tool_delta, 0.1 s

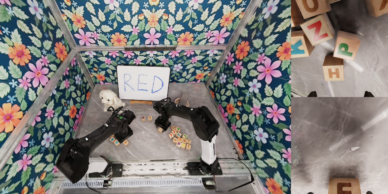R 110 850 362, -14 97 -18, 78 0 -62, 51. L -138 791 272, -1 100 -2, 77 2 63, 49. Camera 875, 0 79 62, 100 0 0

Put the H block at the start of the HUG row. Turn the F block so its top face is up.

R500504503499500501501 L494495500498500496501
